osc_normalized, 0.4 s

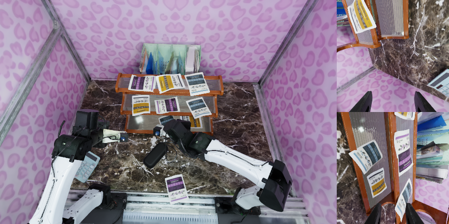R 299 -26 225, 78 14 -61, 63 -7 78, 34. L 242 284 267, 61 1 -80, -79 11 -60, 56. Camera -97 1 973, 52 2 -85, 4 -100 -1

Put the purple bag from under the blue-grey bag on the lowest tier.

[-0.046, -0.178, -0.019, 0.250, 0.104, -0.116, 0.24, -0.106, -0.267, -0.151, 0.111, 0.102, -0.240, -0.23]
